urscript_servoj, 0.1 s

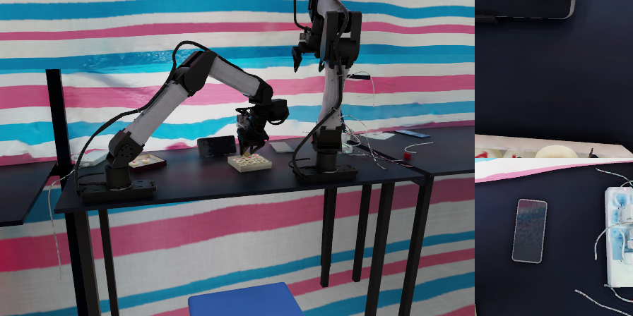R joints -14 77 99 -84 -6 -12, 274 -357 324, 49 -1 -87, 0 -100 1, 92. L joints -72 138 113 -63 -29 -84, 223 -113 37, 49 12 -86, 22 -98 -1, 35. Camera -940 205 377, 93 -23 -29, -24 -97 0
servoj([-0.2494, 1.3428, 1.7312, -1.4695, -0.1052, -0.2088]) # right
rq_move(0) # right
servoj([-1.2628, 2.4096, 1.9646, -1.0959, -0.5122, -1.4674]) # left
rq_move(158) # left

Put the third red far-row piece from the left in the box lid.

sync()
